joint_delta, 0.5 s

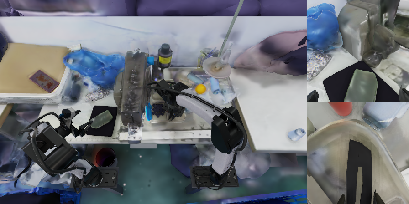R joints 38 105 85 -66 15 65, 308 -102 114, 21 -14 -97, -47 -88 3, 29. L joints 51 87 43 -52 77 95, 262 352 146, 74 -63 -24, -64 -76 1, 91. Camera -134 4 930, 52 1 -85, 0 -100 -1

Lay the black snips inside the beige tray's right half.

R495505469544515508486 L500500500500500500501
